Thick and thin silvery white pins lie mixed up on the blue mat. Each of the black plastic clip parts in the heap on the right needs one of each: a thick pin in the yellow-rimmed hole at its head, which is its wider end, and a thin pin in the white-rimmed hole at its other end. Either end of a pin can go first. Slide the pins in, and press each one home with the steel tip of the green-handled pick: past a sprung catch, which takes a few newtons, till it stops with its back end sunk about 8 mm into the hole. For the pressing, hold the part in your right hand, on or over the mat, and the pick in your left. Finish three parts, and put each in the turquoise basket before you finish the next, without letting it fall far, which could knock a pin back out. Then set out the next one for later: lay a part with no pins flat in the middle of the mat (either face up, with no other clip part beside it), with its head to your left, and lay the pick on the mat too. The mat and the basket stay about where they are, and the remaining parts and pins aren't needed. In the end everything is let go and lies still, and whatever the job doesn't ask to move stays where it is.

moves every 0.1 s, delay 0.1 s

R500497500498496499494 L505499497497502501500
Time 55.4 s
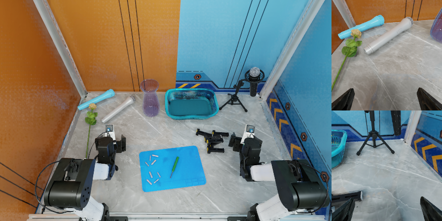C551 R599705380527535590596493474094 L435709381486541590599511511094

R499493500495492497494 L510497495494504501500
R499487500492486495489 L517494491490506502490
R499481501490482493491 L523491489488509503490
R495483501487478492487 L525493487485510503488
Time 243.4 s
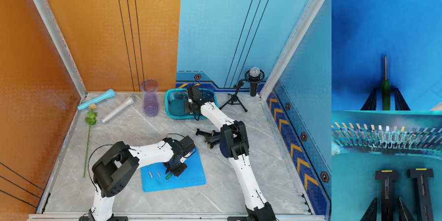C551 R539720440494579561600500509029 L514723342509599509571499429027

R499469499 L500479500
R501450492503500500500 L501467500501504500500
R502439484506500500500 L501457501501507499500
R509446474503494498500 L498456501501513499500
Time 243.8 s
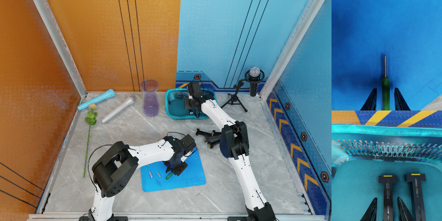C551 R539713440494578562600500509029 L515720343509599508570500428027

R511440475505489498500 L495458501501516499500
R514446479505483497500 L488469504500519500500
R517460480502478497500 L482478508500520500500
R521474479498476496500 L476484513500520500500
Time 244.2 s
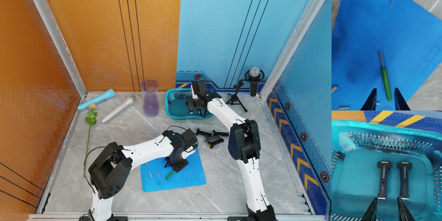C551 R542704432492579561599497516029 L515712342511599507559500419027

R520483476496474495500 L476486516501521499500
R518484471495472494500 L476487515501522498500
R515483467495471494500 L477488514501523498500
R515480466495471495500 L476490512501523498500
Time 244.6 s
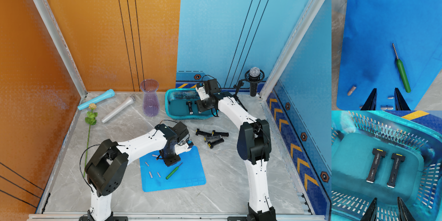C551 R551702426484583554592492540029 L507711349511599504541499409027

R516481466494471495500 L476491511500523498500
R517483465494471495500 L476491511500523498500
R518486463493471495500 L476491512500523498500
R517486462493471495500 L476491512500524498500
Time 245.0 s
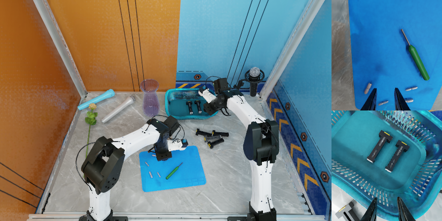C551 R557702420478586545580490559029 L501711353512599502524499403027

R516485461493471495500 L477492512500524498500
R516485461493470496500 L478492512500524498500
R516484463494470496500 L479493513500523498500
R517483464494471496500 L479495514499523499500
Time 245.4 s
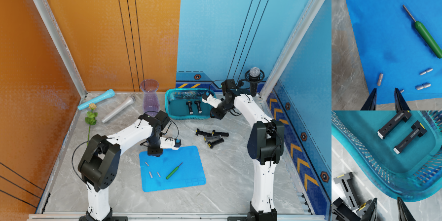C551 R566704411474592529559491580029 L493711358512599500500500400027

R517487463493471496500 L479497513499523499500
R517490462492471496500 L485497507498517499500
R517494461491471496500 L492496501498511499500
R516498462490472496500 L498495498498506499500
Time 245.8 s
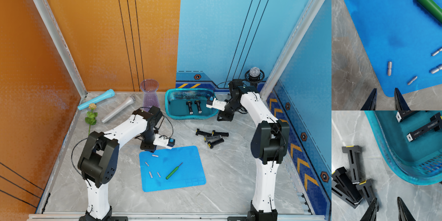C551 R572703405474594521540491591029 L487711363512599498483500401027

R514502464490474496500 L500495497498503499500
R510503469490479497500 L500495497
R506507475491486499500 L500496497
R504509480493492499500 L500496498
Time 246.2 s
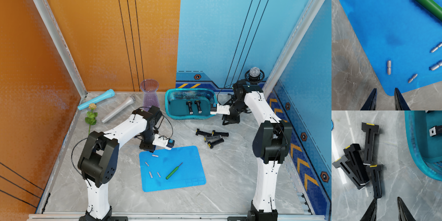C551 R577703398475597509515494599029 L486711363512599498478500403027

R503510483494495500500 L500496498
R502511484494497500500 L500496498
R502508486495498500500 L500495498
R502507488496499500500 L500495498
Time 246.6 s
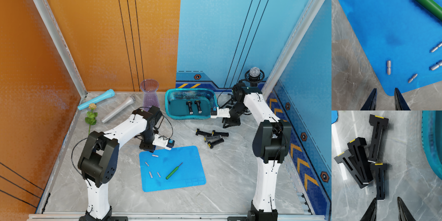C551 R578706396476597506509497600029 L486711363512599498477500403027

R502508488496500500500 L500496498
R502506488496500500500 L499497498
R502502489496500501500 L499497498
R502498489497500501500 L499498499
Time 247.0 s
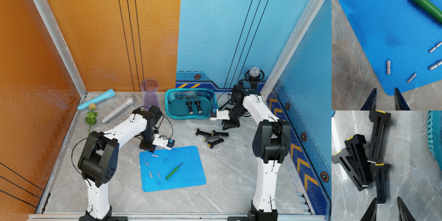C551 R578710396476597505509497600029 L487710362512599497477500403027

R502497489496500501500 L499498499
R501497488496500501500 L499498499
R500496488496500501500 L499498499
R500496488496500501500 L499498499
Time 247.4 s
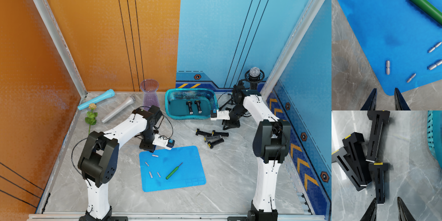C551 R579711396476597505509497600029 L487710362512599497477499403027

R500496488496500501500 L499498499
R500496487496500501500 L499498499
R500496487496500501500 L499498500
R500495488496500501500 L499498501
R500493490497500501500
R500493490497500501500
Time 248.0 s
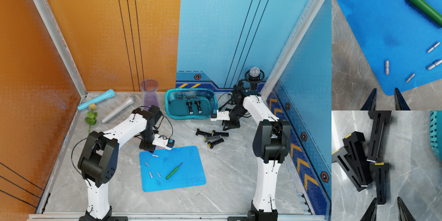C551 R579711395476597505509497600029 L486710362512599496477499403027

R500493490497500501500
R500493490497500501500
R500493490497500501500
R499493491
R499493494
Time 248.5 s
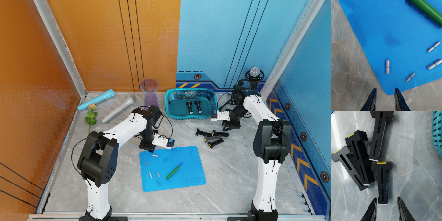C551 R579711394476597503509499600029 L486710362512599496478499403027

R498493496
R498493498
R498493499
R498493499
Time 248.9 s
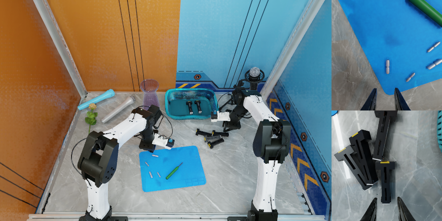C551 R579711393476597501509501600029 L486710362513599496478499402027

R498493499
R498493499
R498493499
R498493499
R498495499
R499497499
hold
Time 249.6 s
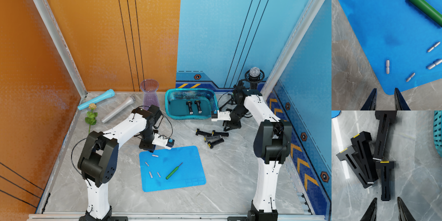C551 R579709393476597503509499600029 L486710362513599496478499402027

R499501499
R499501499
R499506499 L500505500
R499511499 L500509500501500499500
R499518500 L500517500
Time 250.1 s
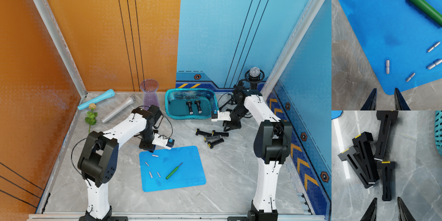C551 R579710393476597502509500600029 L486710362513599496478499402027

R499522504 L499524500503500498500
R500520506 L499526501503500498500
R500517508503499500500 L501524503504500498500
R500513509503499500500 L503517506505500498500
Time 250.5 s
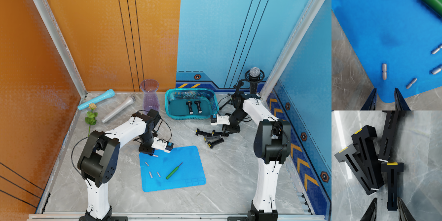C551 R579716390476597499509503600029 L485716361513599496478499402027

R500513508 L503512505504500498500
R500516506 L502508503503500499500
R500517504 L501506502
R500518505 L500505500
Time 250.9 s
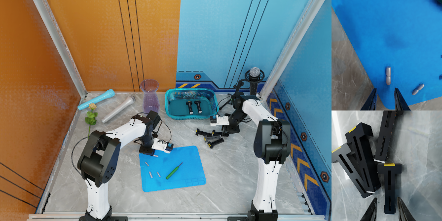C551 R579717391476597501508501600029 L486718362515599499478502402027

R500519504 L500505499
R500520504 L500506498
R500518503 L499506498
R500516504 L499506498
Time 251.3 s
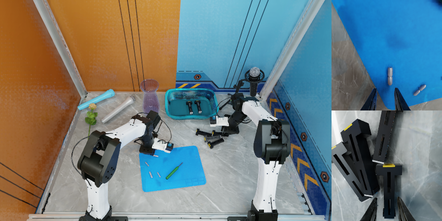C551 R579719392476597502508500600029 L486718363515599500478503402027

R500514504 L499505498
R500514503 L499505498
R500514502 L499505498
R500514502 L499505498
R500514502 L499505498
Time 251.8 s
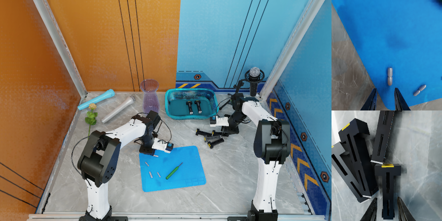C551 R579719392476597503508499600029 L486719363515599500478503402027

R500514502 L500504499
R500514502
R500513501
R500509501
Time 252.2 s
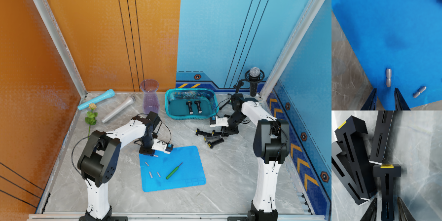C551 R579721392476597502508500600029 L486720362515599500478503402027

R500504501
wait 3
R500502500
R500503500
R500503500
R500503500
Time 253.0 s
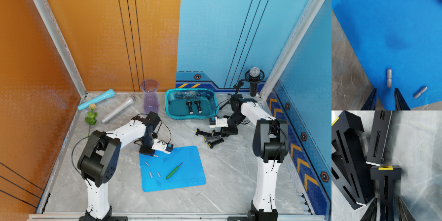C551 R579723393476597502508500600029 L486720362515599500478503402027

R500503499
R500502499
R500502499
R500502499
R500502499
R500502499
R500502499
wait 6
L499502499
L499504499499500500500
L499506498498500501500
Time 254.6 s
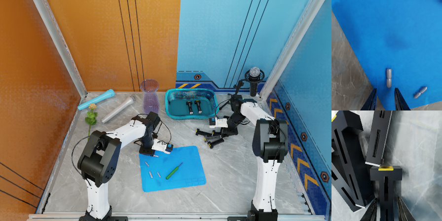C551 R579723393476597502508500600029 L486720362515599500478503402027

L500506499
L500506499498500501500
L500505499
L500505499498500501500
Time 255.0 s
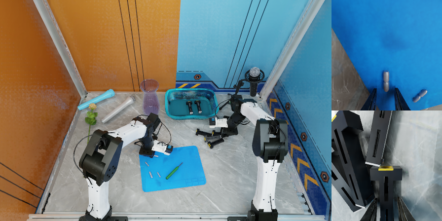C551 R579723393476597502508500600029 L485723361513599497478500402027

L500505499
L499506499498500501500
L500500500500500500500
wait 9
R500500500500500500470 L500500500500500500473
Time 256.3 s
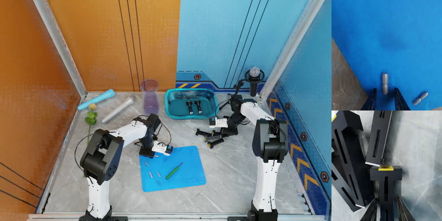C551 R579723392476597502508500600029 L485724361513599496478499402027

R500500500500500500470 L500500500500500500473
R500500500500500500485 L500500499499500500490
R500500500500500500485 L500500499499500500494
R500500500500500500485 L500500499499500500494
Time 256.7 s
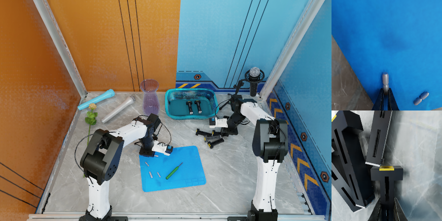C551 R579723392476597502508500600016 L485724361513599497478500402007

L500500499499500500494
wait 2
R500499500
hold
R500485500 L500492499
R500472500 L500484499
R498454499502500501490 L501474499500491500494
R495440499505499501490 L502466501502483499494
R490444495512496503490 L507463498503476498494
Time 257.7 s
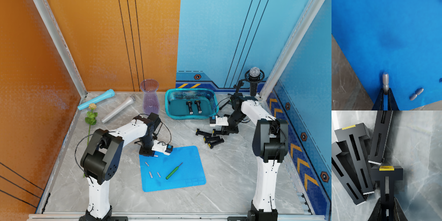C551 R579719393476597501508501600016 L485722361511599494481496402007

R484448492519493505490 L511460496504472498494
R479457491524491507490 L519461493505470498494
R476464496527489508490 L524466491505469498494
R473469503529488509490 L525469489504468498494
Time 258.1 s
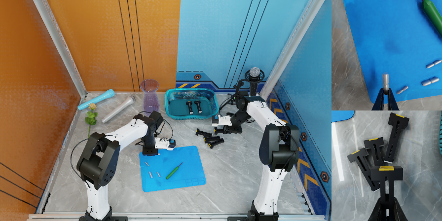C551 R577709387472595511504490599016 L489714358512599497505496400007

R471469506531488509490 L525470489505468498494
R471469507532488510490 L524470490505467498494
R470468507533488510490 L525469491506466498494
R469469507534488510490 L525468492506466497494
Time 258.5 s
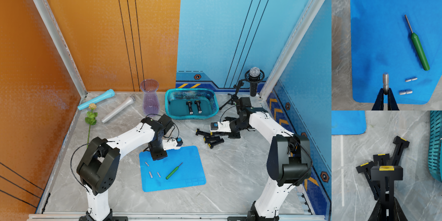C551 R571706383465590525496472596016 L496710352511599499528496404007

R468470507534488510490 L525468492506466497494
R468470507534488510490 L524468492507466497494
R468470508535488510490 L524468492507466497494
R468470507535488510490 L524471500507471497494
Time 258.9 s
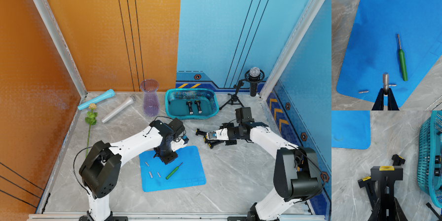C551 R564706379453578541489449585016 L505705346510599503557497418007

R467469506536488510490 L523475508506476497494
R467468506536488510490 L515482512505483497494
R467466506537489511490 L506492510504489499494
R468464505537489511490 L499495506503494500494
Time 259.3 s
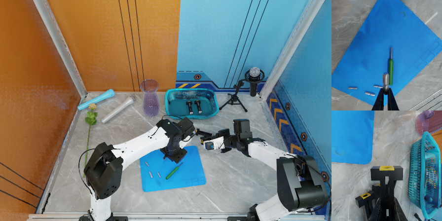C551 R557707375444566551486432572016 L513699346512599508571497430007

R468462504538489512490 L499494506504496500494
R468459504538489512490 L501493506504497499494
R468459503538489512490 L501493507505498499494
R468463501537489512490 L502493507505498499494
